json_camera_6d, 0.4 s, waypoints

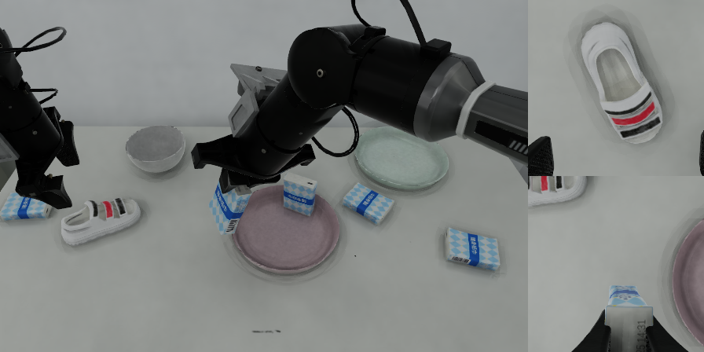R -38 8 474, -45 44 78, 85 -4 52, 16. L -290 5 558, 6 62 78, -17 -76 62, 78. Camera 527, 0 -71 -70
{"right": {"position": [-0.038, 0.008, 0.474], "rotation": [-0.255, -0.899, 0.356, 0.854, -0.037, 0.519], "gripper": 0.016}, "left": {"position": [-0.290, 0.005, 0.558], "rotation": [-0.983, 0.170, -0.062, -0.171, -0.763, 0.623], "gripper": 0.078}}

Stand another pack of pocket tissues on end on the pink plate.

{"right": {"position": [-0.035, 0.000, 0.498], "rotation": [-0.344, -0.895, 0.285, 0.881, -0.202, 0.428], "gripper": 0.000}, "left": {"position": [-0.362, 0.001, 0.596], "rotation": [-0.971, -0.029, -0.237, -0.129, -0.772, 0.622], "gripper": 0.078}}
